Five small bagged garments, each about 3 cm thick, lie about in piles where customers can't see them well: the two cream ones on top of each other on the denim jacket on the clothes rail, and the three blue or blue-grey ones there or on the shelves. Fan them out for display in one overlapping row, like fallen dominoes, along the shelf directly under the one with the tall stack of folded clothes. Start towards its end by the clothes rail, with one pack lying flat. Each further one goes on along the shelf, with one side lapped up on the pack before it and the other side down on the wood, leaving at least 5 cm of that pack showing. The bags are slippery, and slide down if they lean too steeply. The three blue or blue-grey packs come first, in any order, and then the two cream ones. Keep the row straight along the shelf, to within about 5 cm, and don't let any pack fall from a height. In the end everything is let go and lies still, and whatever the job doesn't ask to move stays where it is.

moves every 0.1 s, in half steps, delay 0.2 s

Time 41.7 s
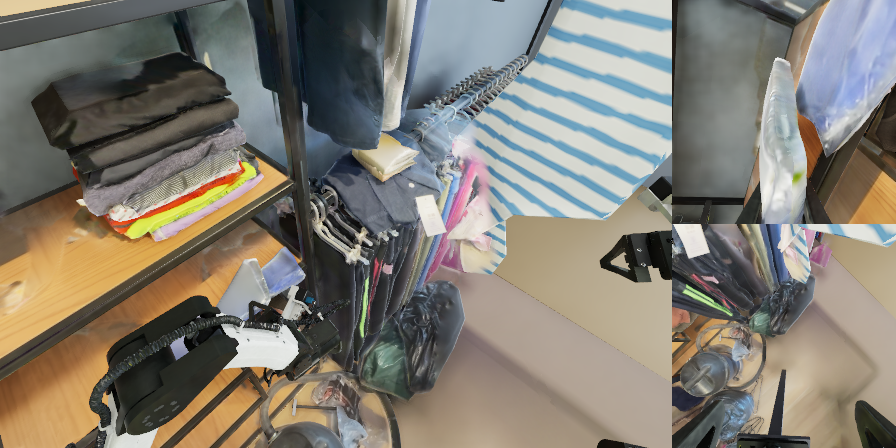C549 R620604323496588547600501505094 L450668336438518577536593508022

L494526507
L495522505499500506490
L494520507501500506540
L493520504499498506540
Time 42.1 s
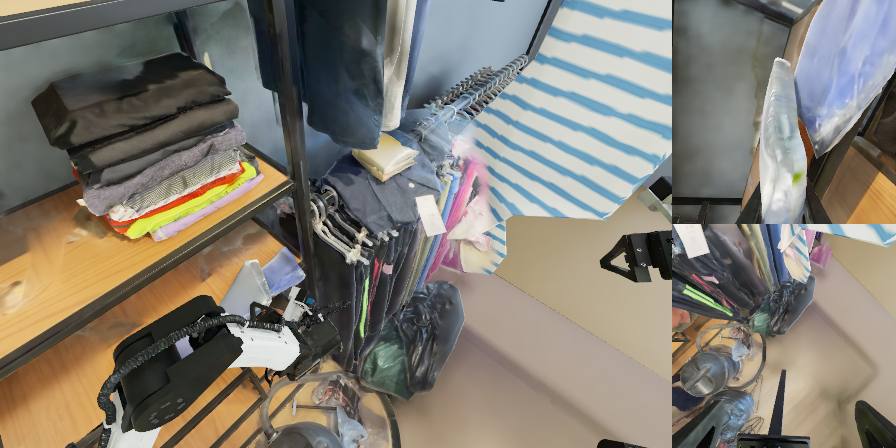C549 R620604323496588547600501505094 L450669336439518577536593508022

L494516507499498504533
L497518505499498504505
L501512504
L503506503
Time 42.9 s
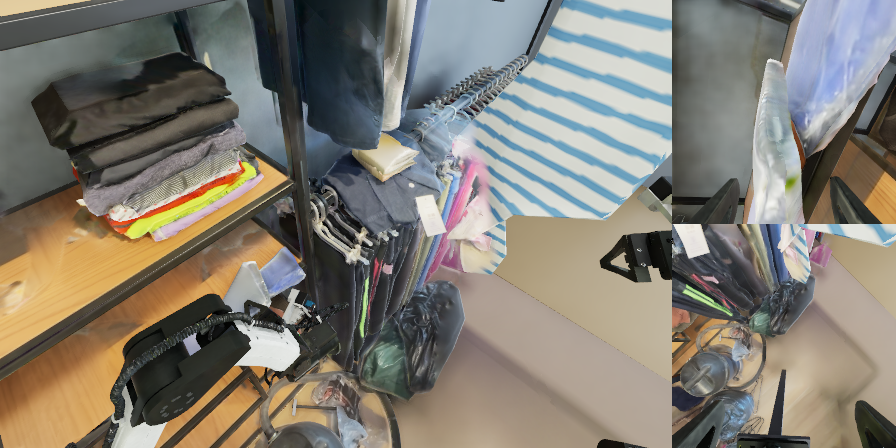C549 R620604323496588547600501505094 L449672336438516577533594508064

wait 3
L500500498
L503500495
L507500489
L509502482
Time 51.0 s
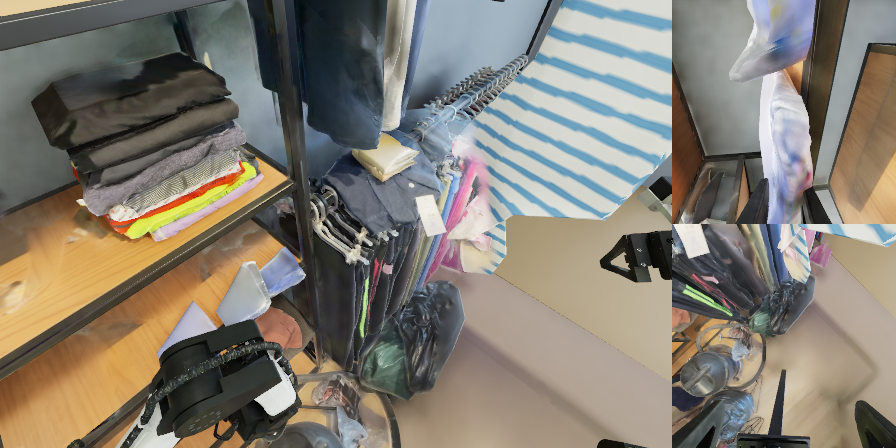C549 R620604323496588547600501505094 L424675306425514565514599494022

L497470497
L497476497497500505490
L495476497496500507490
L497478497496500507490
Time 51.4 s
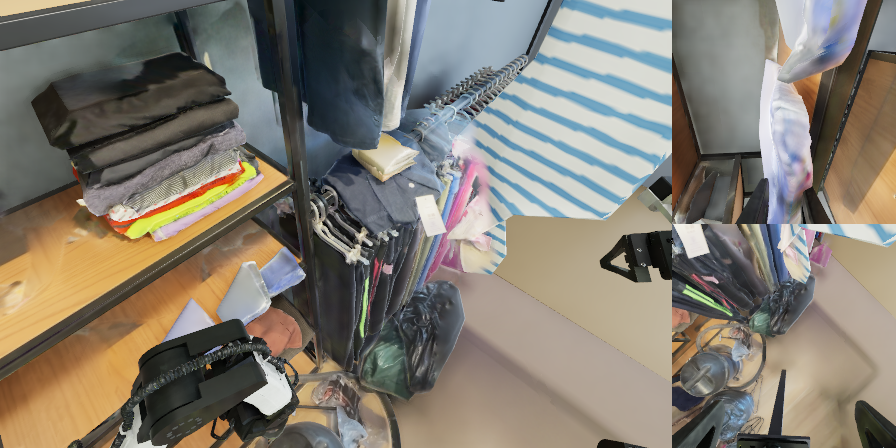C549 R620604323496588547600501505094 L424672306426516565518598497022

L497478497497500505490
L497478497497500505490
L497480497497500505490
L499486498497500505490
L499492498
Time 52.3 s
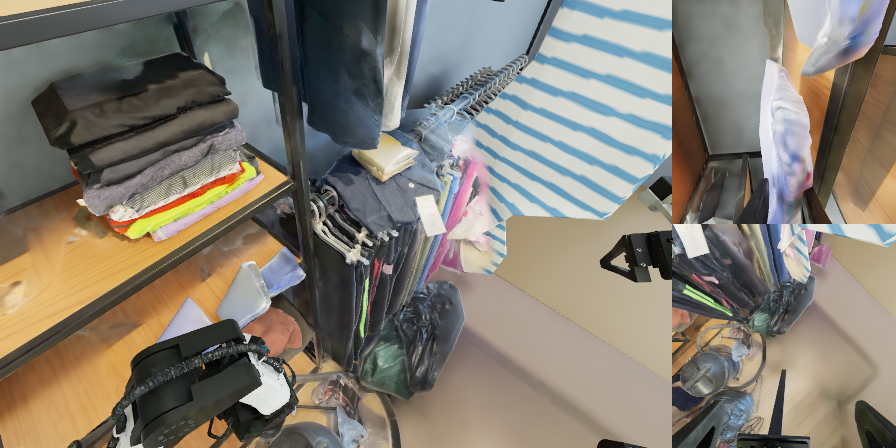C549 R620604323496588547600501505094 L424669306425515565514599494022

hold
L503502505501502494490
L506502510502502492490
L515500524504506484490
L522502538505510479490
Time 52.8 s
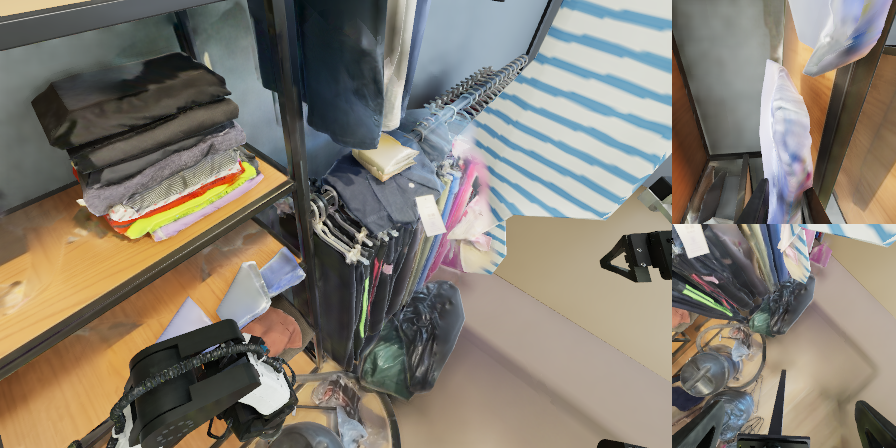C549 R620604323496588547600501505094 L424668306425515565515599494022

L528494554512512476490
L532488561514514477490
L532492553514514483490
L529498548515514487490
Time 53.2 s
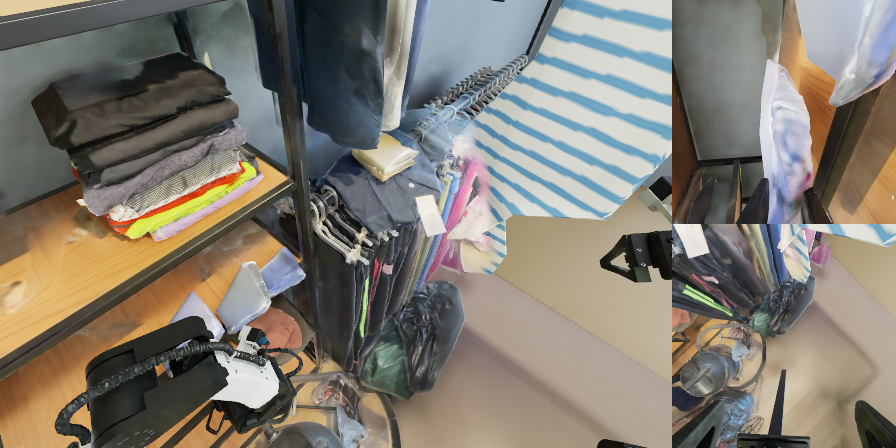C549 R620604323496588547600501505094 L425666309428521566524597495022

L528504546516512492490
L523514541516510492490
L520518536516506492490
L518518529516506494490
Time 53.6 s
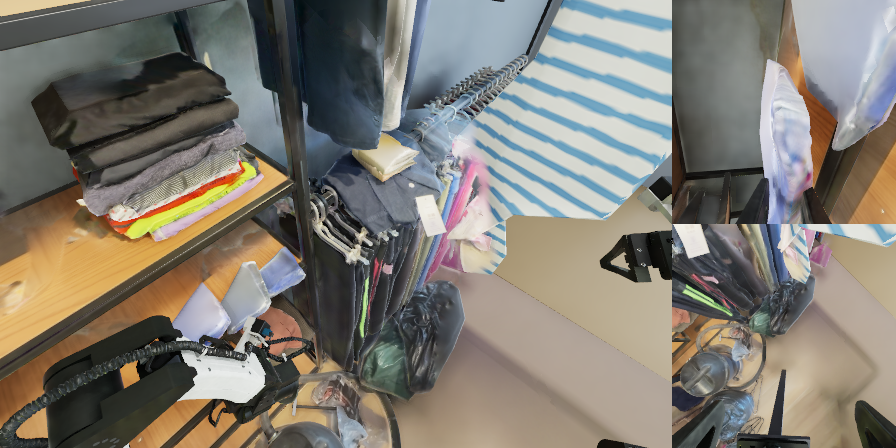C549 R620604323496588547600501505094 L428666314433524570529596496022

L517514525516504494490
L513516522515504496490
L510520519513502497490
L508524516513502499490
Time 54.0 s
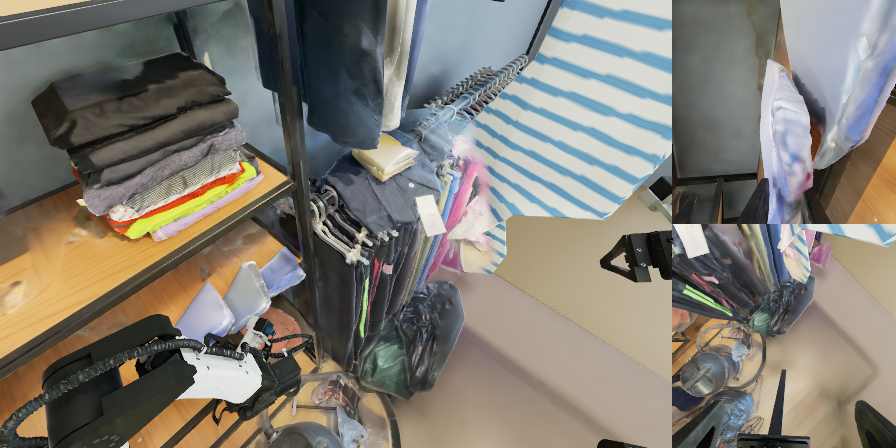C549 R620604323496588547600501505094 L429669316435525572532595497022

L506522516510502500490
L506518516513502499490
L506512516513502499490
L507512514511500498490
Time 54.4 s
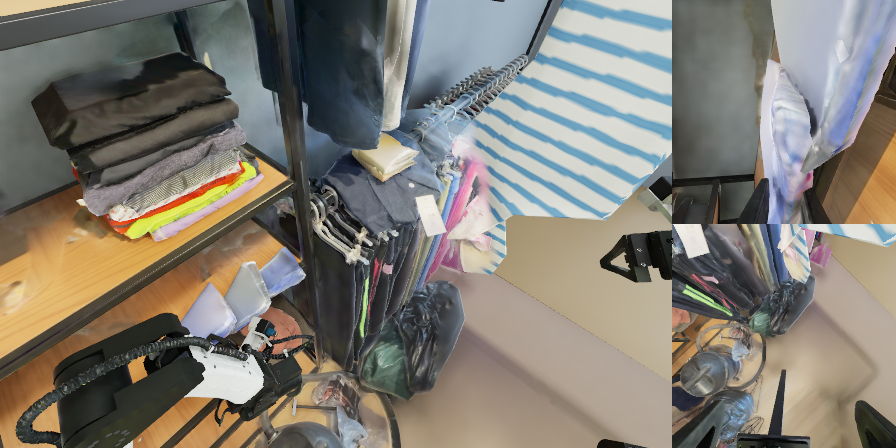C549 R620604323496588547600501505094 L429671316435524572532595497022

L505510514510500500535
L507508514511500498535
L507508514511500498528
L507508514511500497500
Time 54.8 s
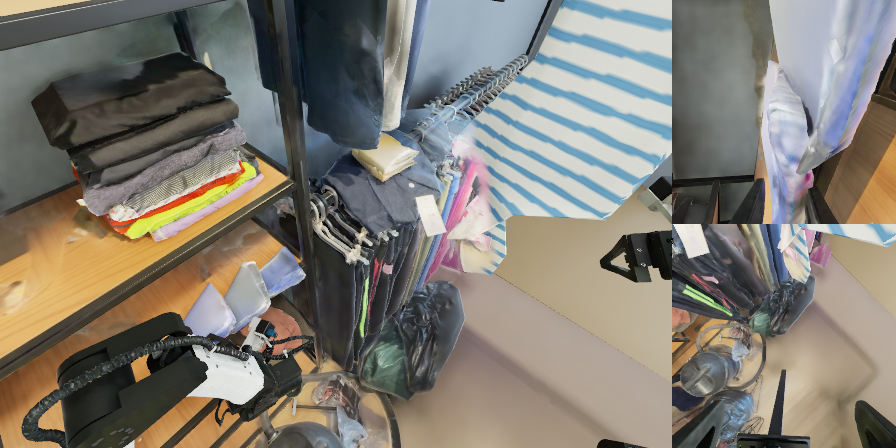C549 R620604323496588547600501505094 L429671317435523572531595497041

L507508514509500496500
L509504513510500492500
L510500509508500494500
L507500506
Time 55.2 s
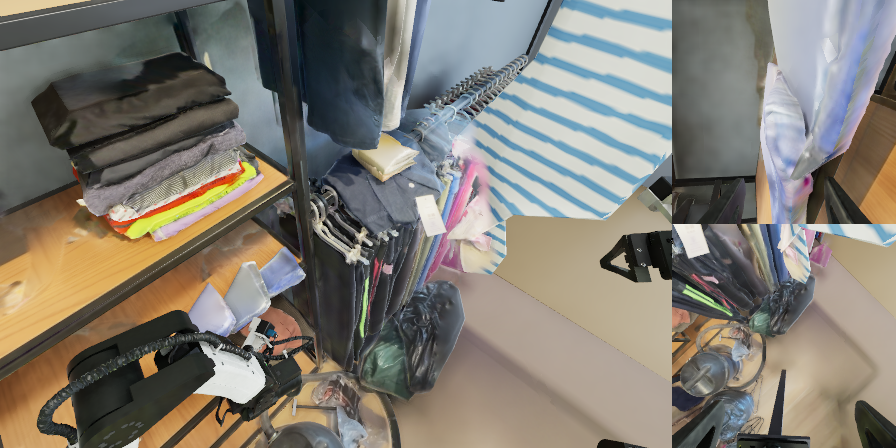C549 R620604323496588547600501505094 L429672317435521573530595500055

L505500503
hold
hold
hold
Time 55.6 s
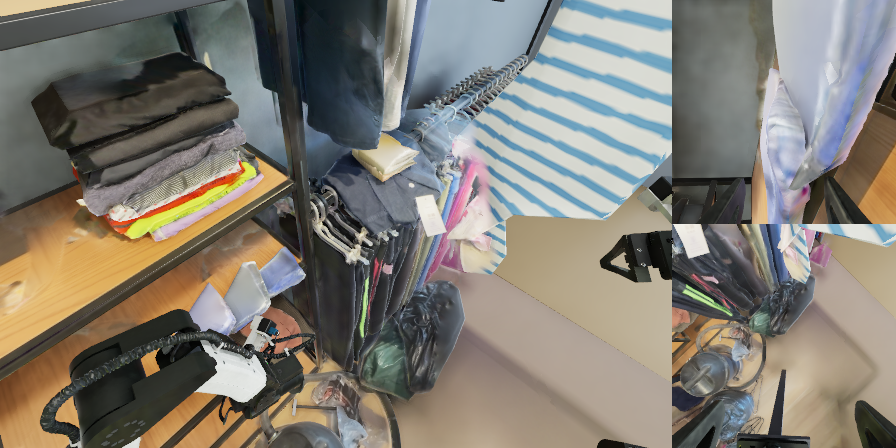C549 R620604323496588547600501505094 L430672318435520574532595502055

R497500512501502502500 L503502497
R496502526505506505500 L506502493
R489504553510512511500 L513502482
R484506583515518516500 L515502471495502503500
R483508578513516515500 L511502470493502504500
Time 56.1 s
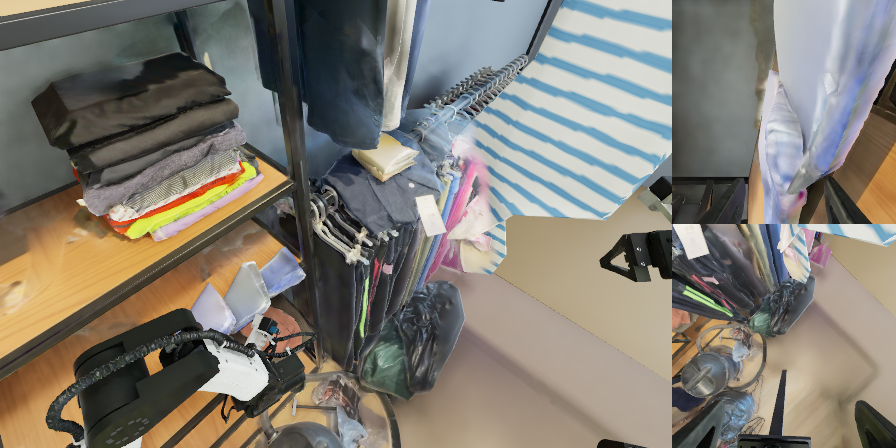C549 R620604323496588547600502504094 L431672319435520573534594504055

R479510586514518520500 L509498463491500504500
R474508588517520523500 L510496459489500503500
R468508599519520525500 L518496453487500503500
R460508606520520529500 L519490447485504503500
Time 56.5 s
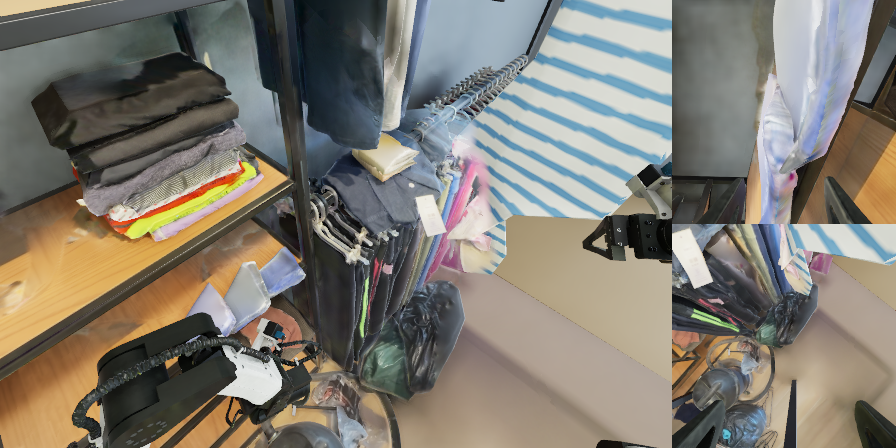C549 R618605333495586551600508496094 L435672317437519575535594505055

R456508607521520532500 L519484447481504502500
R453506602521520532500 L517478448481504504500
R449506601521520534500 L525462457481510502508
R444504602520520536500 L533444465482516500508
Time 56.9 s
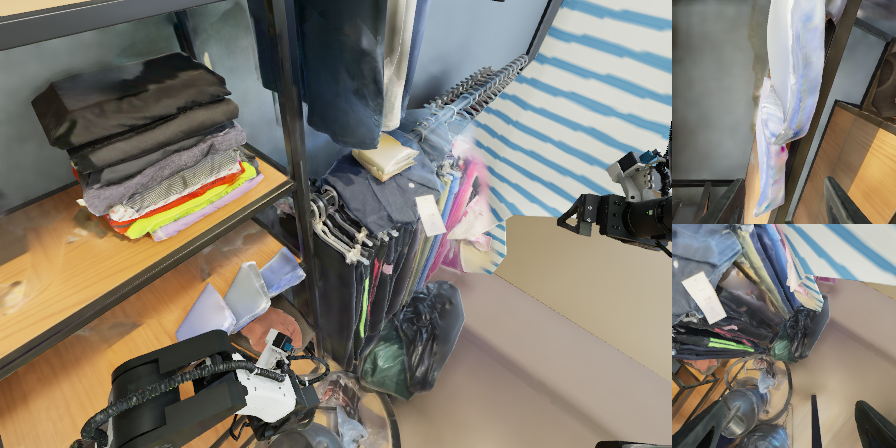C549 R613607346491581558597519488094 L441672311442522578536593501055

R446506596518518535500 L534438469481518502500
R443508591518516537500 L533430473479522509511
R440506586518516537500 L533428475479524518511
R438506584518514537500 L536422478480526522506
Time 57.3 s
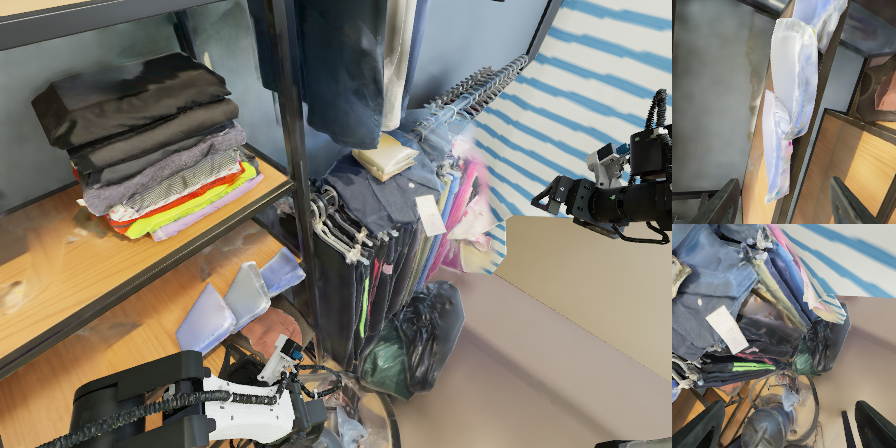C549 R606609359486575564592533481094 L448665308451527583541591495065

R433506582517512539500 L534414477484526523511
R433508580515512539500 L530410477486528525510
R432508578515512541500 L527406476488530526506
R424508576514512543500 L520404476489530526511
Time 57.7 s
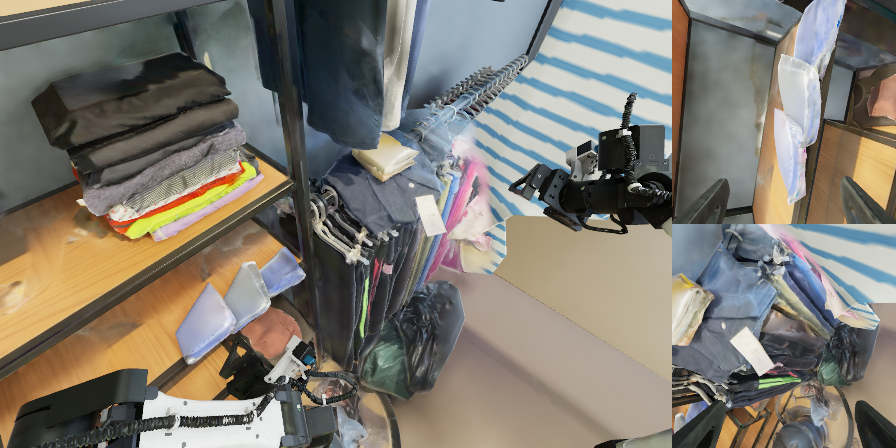C549 R598611369481569570585548476094 L456654305461529587537592486080

R418510575513510546500 L516404475494528525511
R427506564513508540500 L509420480496524526506
R423508562512508542500 L502436482496520524500
R420506559511508546500 L497448485497516522500
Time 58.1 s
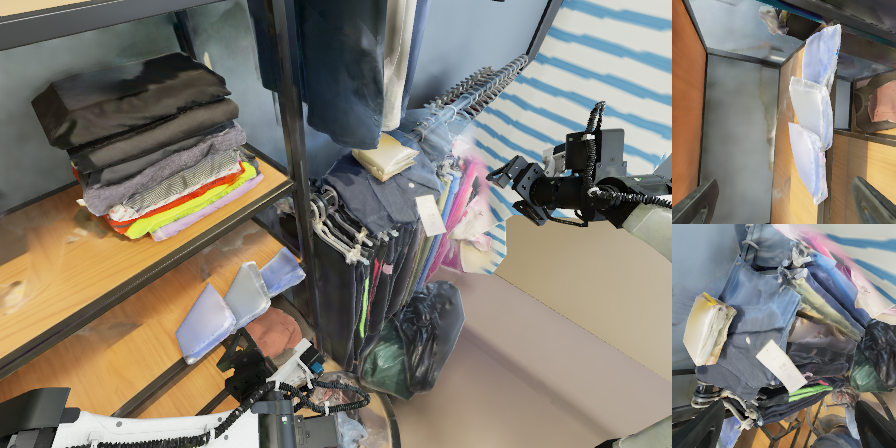C549 R588614378474562574574562473094 L461641303472530591531593479093

R426506552510506542500 L495458486498512518500
R420510550508504543500 L497466489499510512500
R414510547508504545500 L494474492498508510500
R424508541508502541500 L491478494498506508500
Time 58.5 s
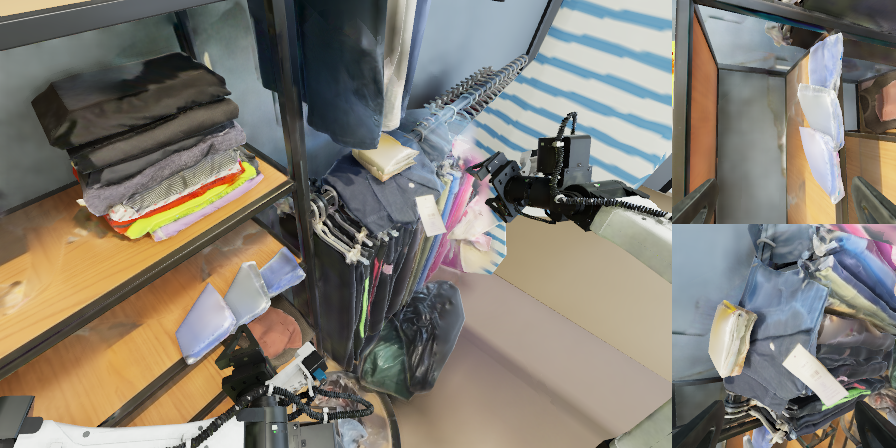C549 R578617385467555577560575472094 L462636301475529593524594477093

R417510535506502543500 L493480494499504506500
R413510534505502547500 L493482494499504506500
R425506531507500541500 L493484494499504506500
R418512532505498540500 L495484495
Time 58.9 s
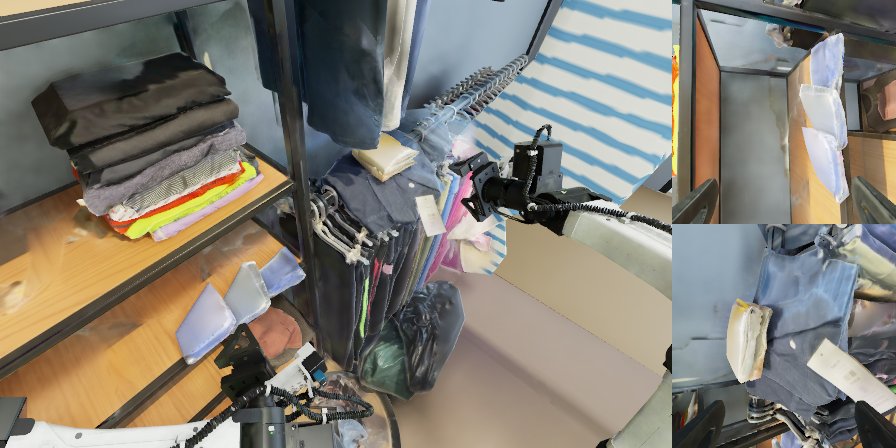C549 R568619390460548578545584471094 L462635301476528593522595477093

R415514535504498542500 L495488495
R431508529504498534500 L499494498
R431506537506498528500
R438494543508498525500
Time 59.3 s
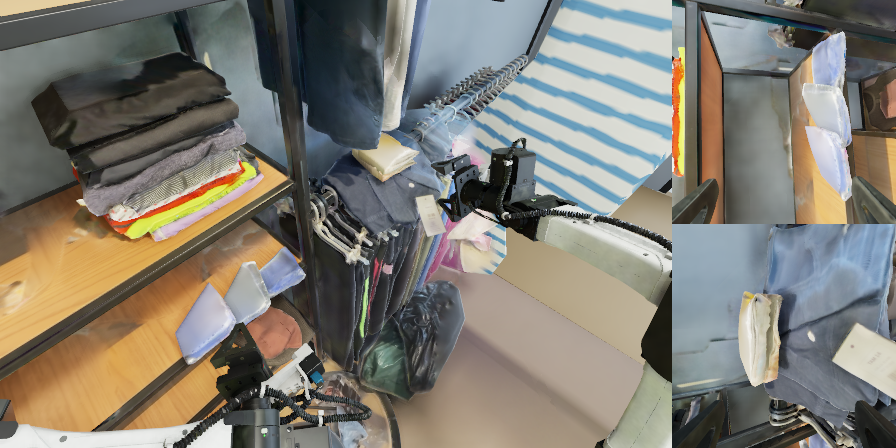C549 R558623393454542578530590470094 L461633300477528593520595476093

R443486550511498521500
R448486545510498517500
R458486539509498513500
R462486536510498511500
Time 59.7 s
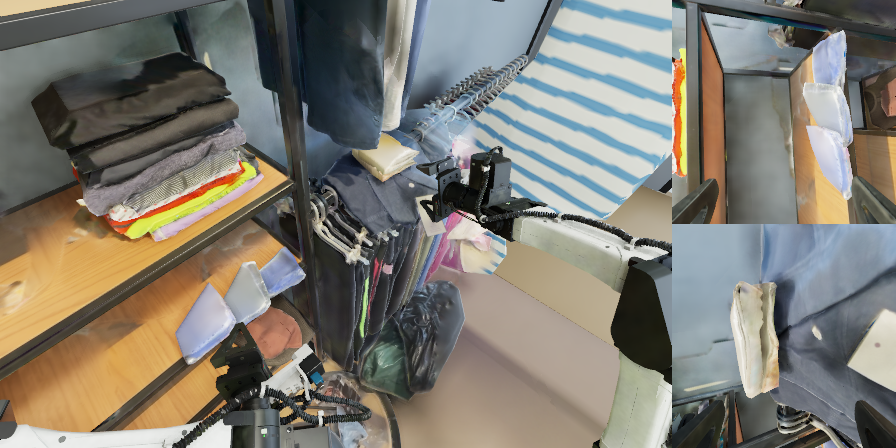C549 R550627398451539578522592468094 L461633300477528593519595476093

R468488531510498509500
R471492528509498506500
R474492522509498506500
R474492522509498504500
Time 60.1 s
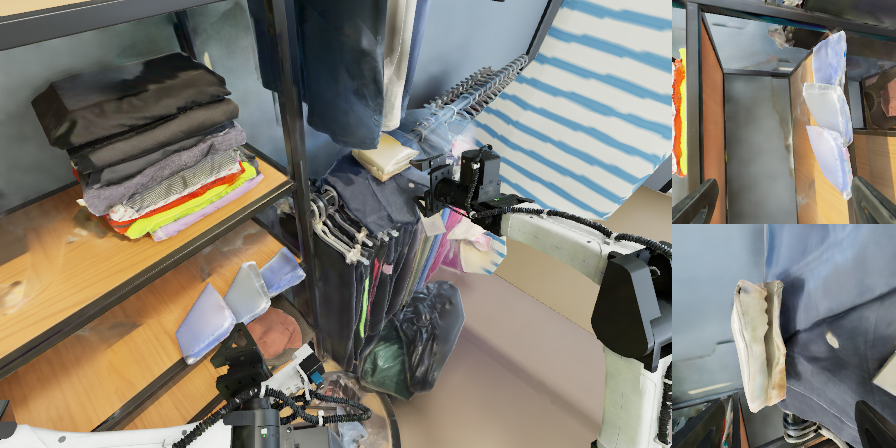C549 R547628402450537578520593469094 L461633300477528593519595476093

R474494521507498504500
R472496522507498504500
R475496519507498504500
R478498513505498503500
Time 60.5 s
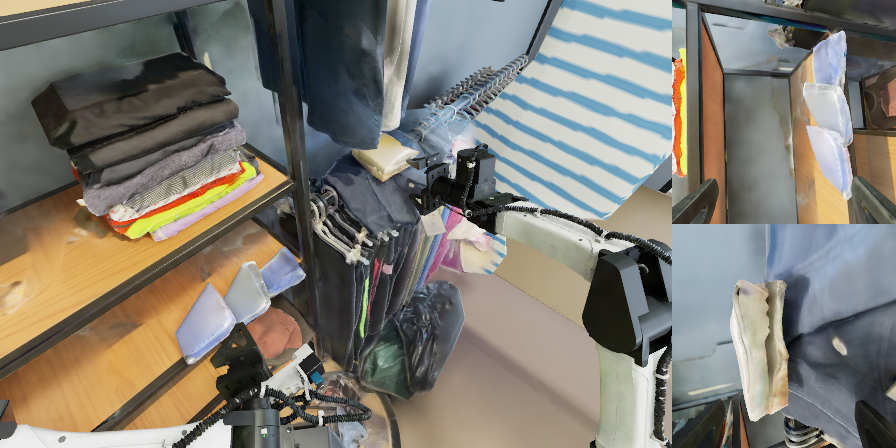C549 R545628405449536578519593470094 L461633300477528593519595476093

R483498510505498503500
R484494508505498503500
R484494508505498503500
R484494508505498503500
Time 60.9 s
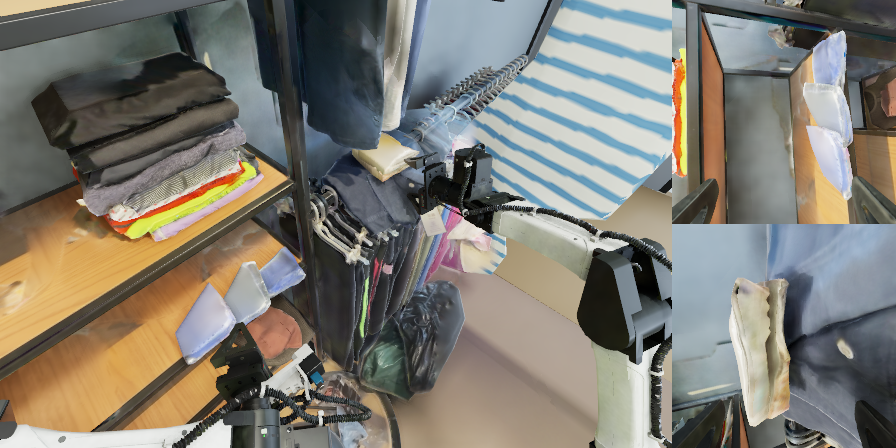C549 R545628405449535578519594470094 L461633300477528593519595476093

R486496507
R490496506
R495492505
R499490504
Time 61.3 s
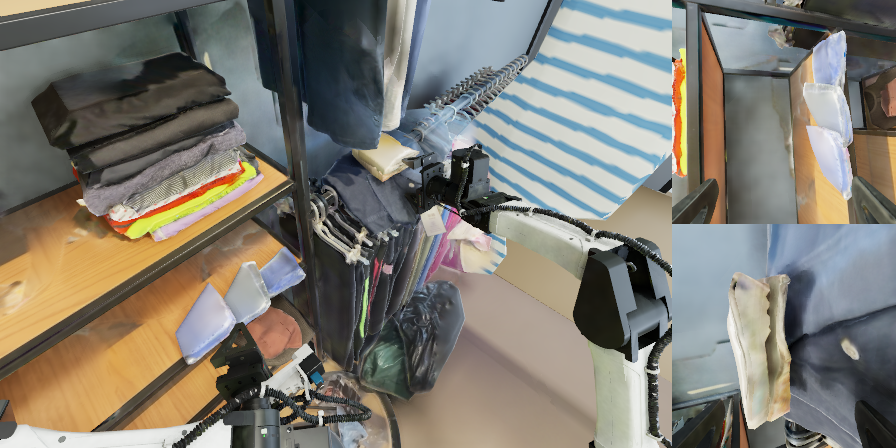C549 R543629406448535578519594471094 L461633300477528593519595476093

R500492502
R500496500
hold
hold
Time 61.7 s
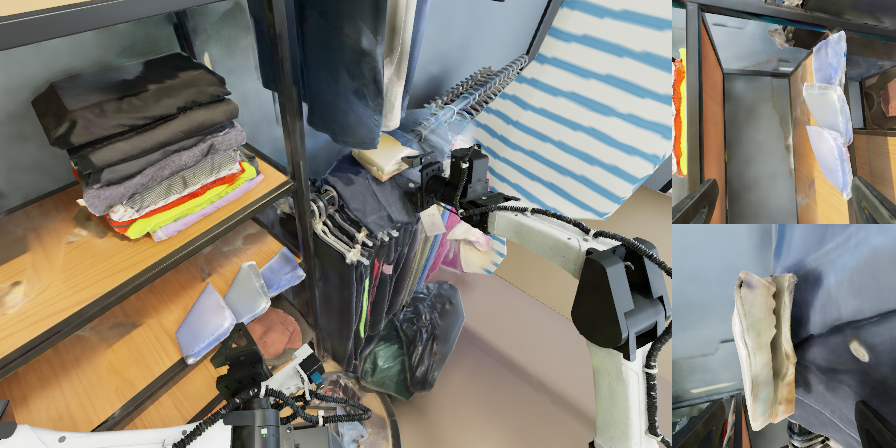C549 R542628407448533579518594473094 L461633300477528593519595476093

hold
R500500502
R497500503
R494498509501498502500
R491504512
R490508514500496502500
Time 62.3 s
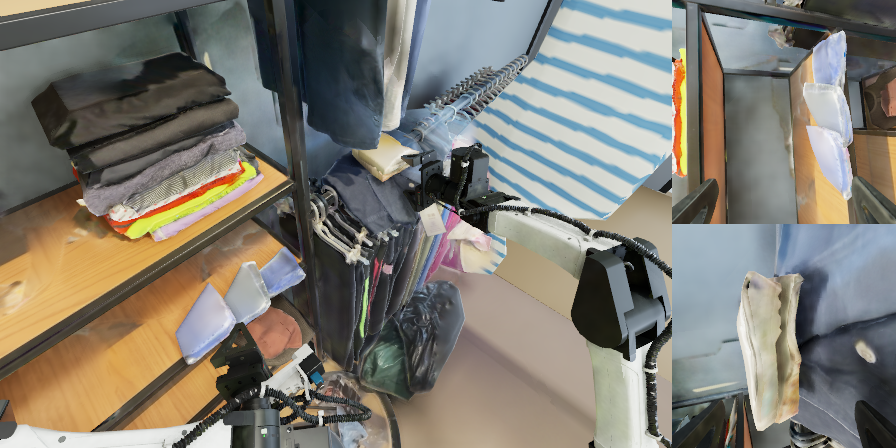C549 R542627407448532579518595474094 L461633300477528593519595476093

R490508514500496502500
R488504514501494502500
R488498514503494503500
R489494512503492503500
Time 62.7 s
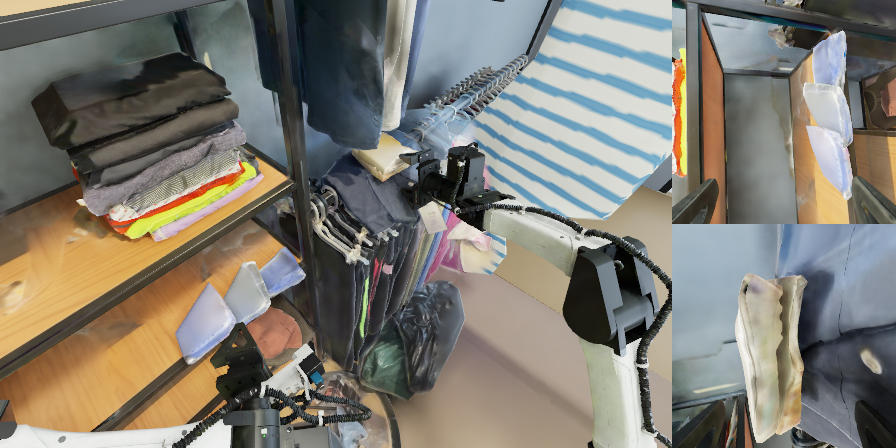C549 R541628410447531579517595474094 L461633300477528593519595476093

R489500512503492503500
R490502514501492502500
R490504514501494502500
R493506513501494502500
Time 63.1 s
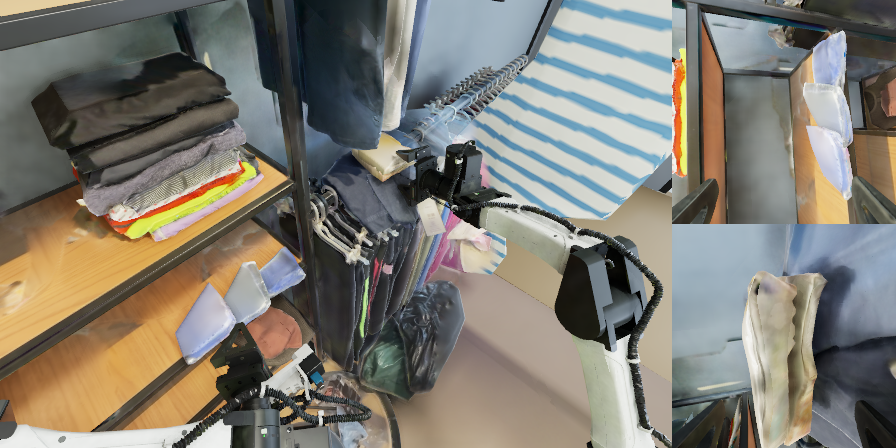C549 R539626412445528578516596477094 L461633300477528593519595476093

R493510511
R493506513501496502500
R492504517
R495506513502496500500
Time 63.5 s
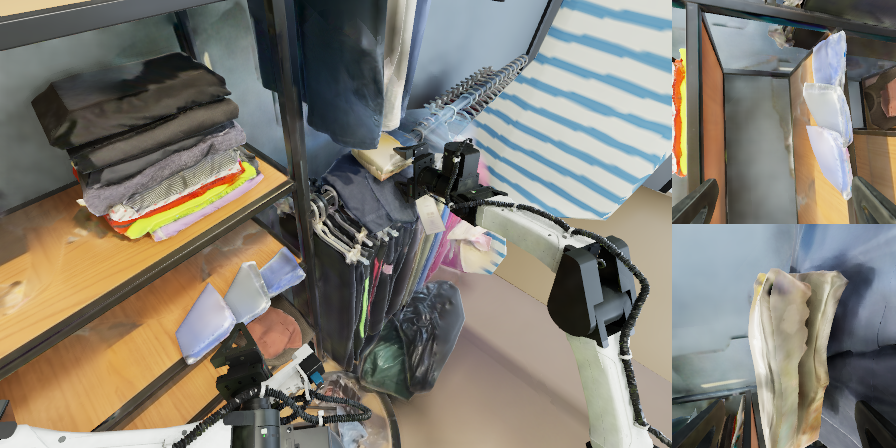C549 R537625414443525578515597479094 L461633300477528593519595476093

R495504511502496500500
R493504511501496502500
R493500513
R493500511
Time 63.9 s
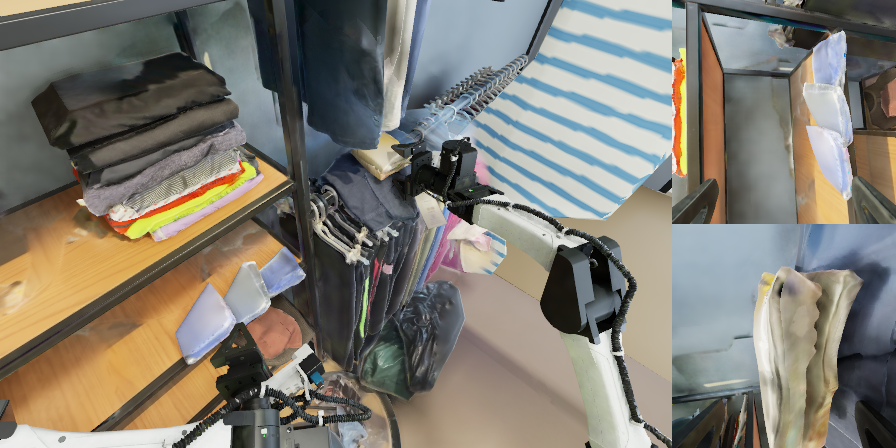C549 R536625416442523578514597481094 L461633300477528593519595476093

R493502511501498502500
R493500511501498502500
R494500509
R494502509504500501500
